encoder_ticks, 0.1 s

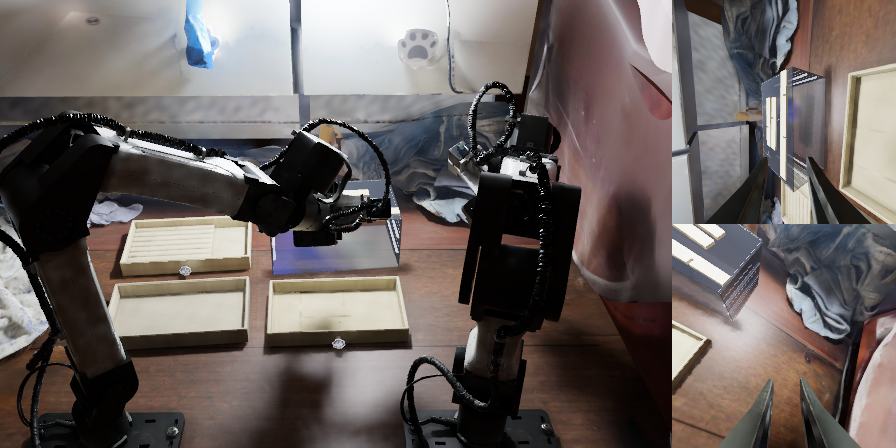R joints -17 64 44 -28 -16 -48, 310 -300 154, 68 7 -73, 45 -82 34, 27. L joints -55 87 56 -8 -26 54, 302 -54 170, 76 -31 -57, -61 -4 -79, 40. Camera -555 -53 761, 81 -1 -58, -1 -100 0
1850,2779,2544,1725,1866,1506,27,1421,3042,2684,1957,1750,2664,40

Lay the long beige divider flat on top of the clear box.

1850,2779,2544,1725,1866,1506,28,1414,3019,2678,1924,1748,2657,40
